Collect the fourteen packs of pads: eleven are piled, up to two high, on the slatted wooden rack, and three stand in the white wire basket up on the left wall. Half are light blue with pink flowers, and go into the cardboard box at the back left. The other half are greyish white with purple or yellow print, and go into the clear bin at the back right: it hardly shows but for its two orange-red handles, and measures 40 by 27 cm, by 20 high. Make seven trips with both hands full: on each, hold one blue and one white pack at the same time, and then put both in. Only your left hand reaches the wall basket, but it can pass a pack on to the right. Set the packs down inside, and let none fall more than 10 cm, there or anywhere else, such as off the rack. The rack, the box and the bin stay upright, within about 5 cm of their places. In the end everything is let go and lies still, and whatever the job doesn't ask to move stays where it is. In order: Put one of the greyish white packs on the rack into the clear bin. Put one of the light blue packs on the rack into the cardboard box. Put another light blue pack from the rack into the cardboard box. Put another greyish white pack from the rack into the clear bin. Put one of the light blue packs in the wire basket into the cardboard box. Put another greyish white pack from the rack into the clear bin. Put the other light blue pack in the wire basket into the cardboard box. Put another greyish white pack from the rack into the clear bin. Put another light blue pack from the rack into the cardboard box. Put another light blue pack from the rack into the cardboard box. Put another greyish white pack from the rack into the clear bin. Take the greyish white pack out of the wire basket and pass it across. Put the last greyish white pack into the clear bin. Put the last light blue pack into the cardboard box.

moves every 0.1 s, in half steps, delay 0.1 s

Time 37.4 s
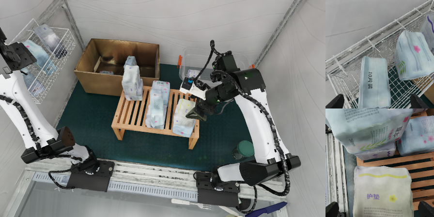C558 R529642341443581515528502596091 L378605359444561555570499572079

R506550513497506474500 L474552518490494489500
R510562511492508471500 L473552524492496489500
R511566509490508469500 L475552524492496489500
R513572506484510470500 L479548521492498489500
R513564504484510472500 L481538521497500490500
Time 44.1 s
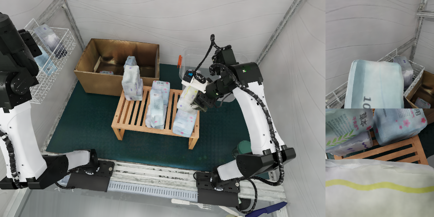C558 R536643352454585525544498590075 L396580360441514580581504559049

R554510618499548510490 L569536592505512489490
R555512622502550512490 L567560612496512484490
R557508624504550512490 L567574624494516483490
R559506625506552511490 L569580626492520483490
R561506627507552509490 L563584625492524483490
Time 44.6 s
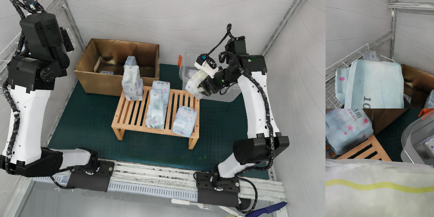C558 R547643372459582539568499573075 L411591381452520585587504548049

R566510628507554509490 L559578621494526483490
R570512630509556507490 L544578621494524483490
R574512631509558507490 L535584624492522483490
R576520631509558505490 L523592628488520485490
R578528631509560505490 L519596627488520485490
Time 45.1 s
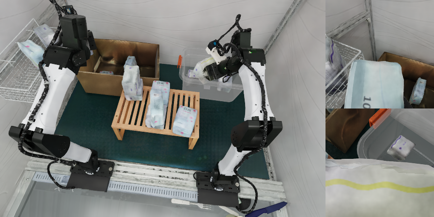C558 R559645394469579553587501550074 L421612406465534587593504536049

R579544625506560503490 L515596625487520490490
R583554622506560503490 L512594623487520492490
R582568612506560501490 L510592624487520496490
R583580606504560501490 L509580626490518497490
R570600584496552499490 L502568621494518497490
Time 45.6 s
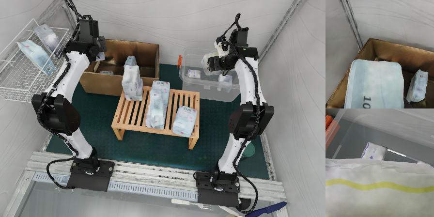C558 R571655413485578561598502521074 L423639431475550583596505526049

R557626565484544498490 L495568616494518497490
R542642545475536495490 L485580603491518495490
R533646532469528494490 L478594594489518493490
R523634523469524494490 L475606582487520492490
R520622517471520494490 L472612576487520490490
